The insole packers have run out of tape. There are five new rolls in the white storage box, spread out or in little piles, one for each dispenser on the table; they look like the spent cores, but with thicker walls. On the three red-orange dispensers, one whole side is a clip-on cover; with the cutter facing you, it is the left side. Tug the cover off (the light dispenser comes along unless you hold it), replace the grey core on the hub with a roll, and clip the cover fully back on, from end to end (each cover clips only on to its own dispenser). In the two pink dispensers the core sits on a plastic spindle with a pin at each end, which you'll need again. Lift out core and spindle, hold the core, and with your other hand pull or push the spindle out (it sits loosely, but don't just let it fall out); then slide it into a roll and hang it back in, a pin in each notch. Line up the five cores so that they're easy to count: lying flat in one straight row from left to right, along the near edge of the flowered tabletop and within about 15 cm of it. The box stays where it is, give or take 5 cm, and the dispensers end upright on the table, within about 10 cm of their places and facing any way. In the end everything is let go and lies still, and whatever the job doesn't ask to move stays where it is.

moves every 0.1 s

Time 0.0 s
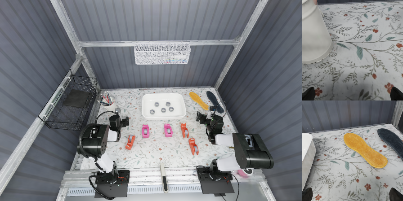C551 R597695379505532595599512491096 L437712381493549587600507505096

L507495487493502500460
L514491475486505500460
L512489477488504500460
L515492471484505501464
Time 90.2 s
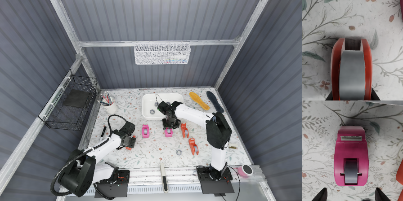C551 R530705350501600500600499509060 L460719330504597523597502474039

L499500499500500500462
L499500499500500500462
hold
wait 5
R501505502499500500470
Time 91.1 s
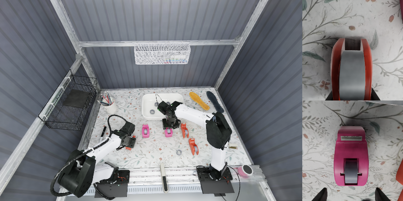C551 R530705350501600500600499509053 L460719330504597523597502474039

R501509502499500500470
R502511502499500500483
R500513503
R499513504
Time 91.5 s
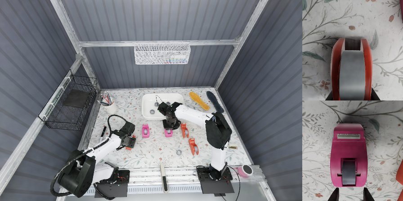C551 R531707349502600499600498509030 L460719330504597523597502474039

R497513505
R498513505
R497513505
R497515505
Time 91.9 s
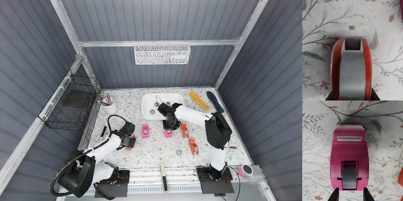C551 R530709349501600500600499509030 L460719330504597523597502474039

R498514504
R498513504
R498511504
R498510504
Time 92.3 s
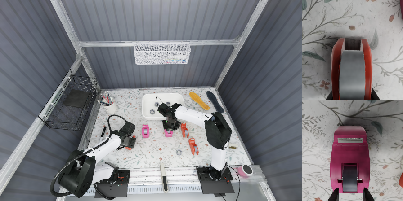C551 R530709349501600500600499509030 L460719330504597523597502474039

R499510504
R499510504
R499509503
R499505502
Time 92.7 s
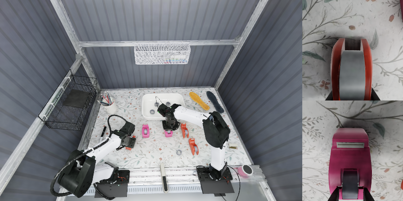C551 R530712350501600499600499510030 L460719330504597523597502474039

R499501501
hold
hold
hold
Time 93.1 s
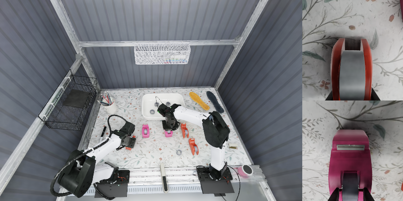C551 R530712350501600499600499510030 L460719330504597523597502474039

R499499500500500501470 L501500500500500500514
R499499500500500501470 L501500501500500500512
R500499500500500501483 L500500501500500500511
R500499500500500500483
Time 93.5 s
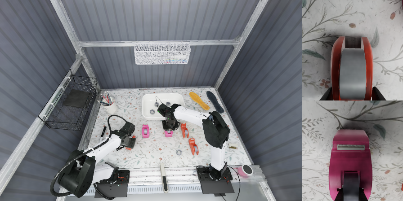C551 R530712350501600499600499510018 L459719329504597522597502474049

R500499500500500500483 L501499502
L501499502
L501499502
L501499502
R499497499 L501492501
R499495499 L501485501
R499492499 L501477502
R499490499 L502472503
R499482499 L501472502
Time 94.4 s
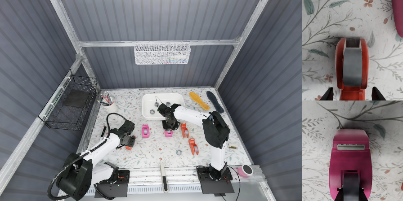C551 R530712350501600499600499510018 L460713330504597524597502474049

R499474499 L501474499500500499500
R499468499 L505473498505503493500
R501466498501499500490 L510470498511505488500
R498459494505496501490 L513471499513507486500
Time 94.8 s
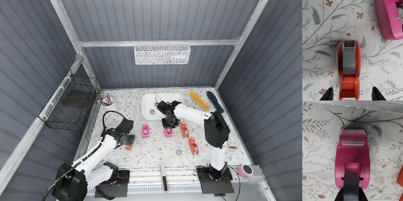C551 R529706351501600499600499510018 L461704330512594532596498472049

R494451491509493502490 L513477498512507486500
R490443489513491502490 L512485498509507488500
R492452493512492502490 L510491499506506491500
R492455494512492501490 L512488502508506491500
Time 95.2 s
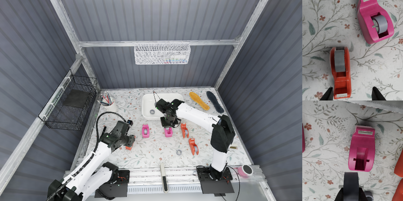C551 R525693348496600507598502518018 L464699329523589539594490466049

R492458493513492500490 L512486503510506490500
R488453491515491500490 L513483503512507488500
R490458492513493501490 L511485503510506490500
R490455493514493503490 L512484504511506490500
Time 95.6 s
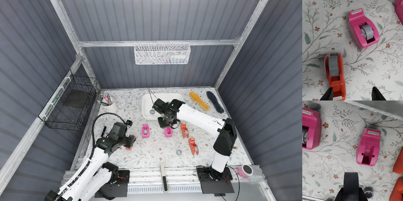C551 R520683346494598516596501527018 L466695329533583546591486460049

R490455494515494503490 L513484504512507490500
R486451492516492503490 L514482504513508489500
R488457493514494503490 L512483505512507491500
R489456494514494504490 L513481505512507491500
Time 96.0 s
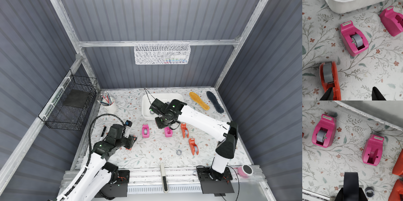C551 R514673343489596526594501534018 L469691329542575552587483454049

R489455493515495504490 L514481505513508491500
R485450491516494505490 L514479504515508490500
R488458493514495505490 L512482504513507492500
R490458494514496505490 L512479504514508491500
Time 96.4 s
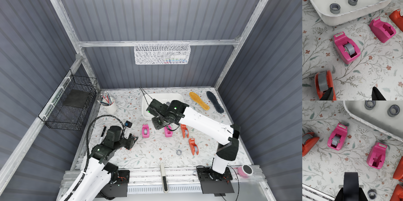C551 R508663340483592534591501541018 L472687329550566556583482447049

R490458494514496504490 L514477505516509491500
R487455493515495505490 L514476504517509490500
R490466496512497504490 L517471504520511489500
R498483500508499501490 L518467504523512488500
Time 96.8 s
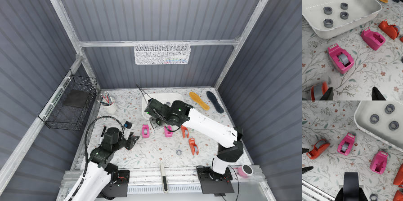C551 R504653337476588542588502547018 L474683329558556560578483440049

R503493503505501499490 L519463503526513488500
R503494504504501499490 L520460503528514488500
R502494503504501500490 L520458502529514489500
R501494503504501500490 L520458502530514489500
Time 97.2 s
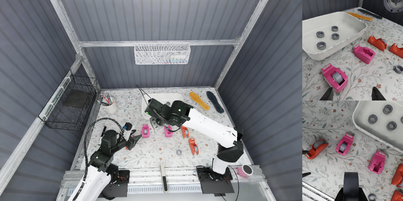C551 R505653337477587543589500546018 L479675330570535562569491428049

R501494503503501500490 L519456501531514490500
R500494502 L519455500532514490500
R499495500 L519453499533514491500
R499498499 L519454498534514492500
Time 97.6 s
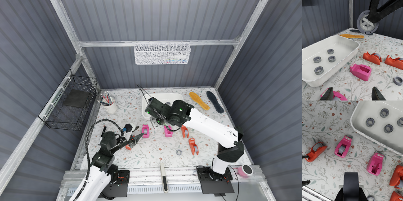C551 R505651338477586546589499546018 L484667331579514560560504420049

L518457498534514493500
L516459497534513494500
L515462497535513494500
L513464496536513494500
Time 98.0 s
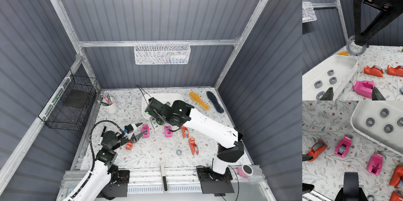C551 R505651338477586546589499546018 L489660332586498552551522417049

L512468498537512495500
L510470498538511495500
L509470497534509495500
L508471494529507495500
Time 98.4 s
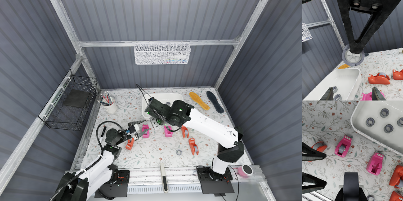C551 R505651338477586546589499546018 L493660336590487542543538418049

L506472492524505495500
L506474492519503496500
L507481496513502497500
L508484498509501497500
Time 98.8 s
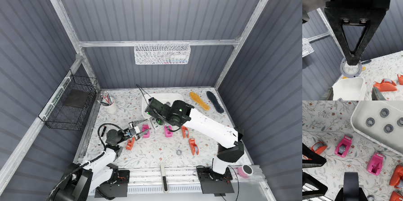C551 R505651338477586546589499546018 L496656335591481536541547422049

L506486501507500498500
L503485502507499497500
L501485502506499497500
L500486502506499497500
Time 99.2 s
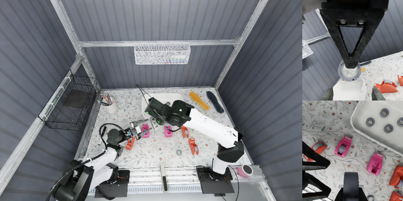C551 R505651338477586546589499546018 L497656335591480535541548422049

L500487501505499498500
L500486501505499498500
L500489500504499498500
L499492499503499498500
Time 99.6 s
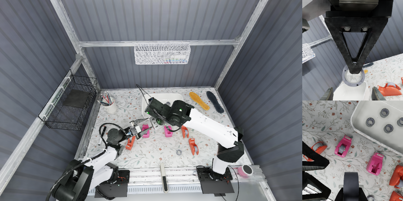C551 R505651338477586546589499546018 L497653335591477535542550424049

L499496499
hold
hold
hold
